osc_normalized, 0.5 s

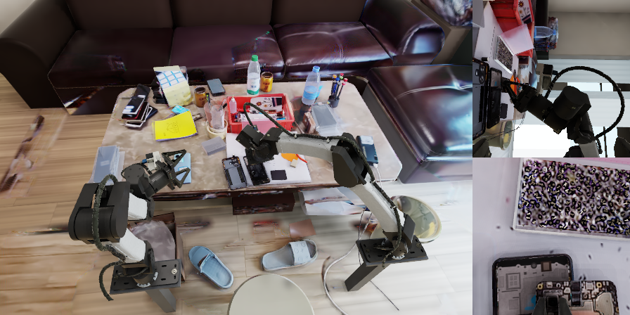R 412 -9 53, 55 -2 -83, 9 -99 8, 11. L 311 263 177, 64 -77 -1, 2 1 100, 93. Camera -296 152 901, 64 -7 -76, -10 -99 0

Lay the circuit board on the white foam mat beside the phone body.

[-0.077, -0.281, -0.075, 0.017, -0.020, 0.001, 1.00, 0.000, 0.000, 0.000, 0.000, 0.000, 0.000, -1.00]
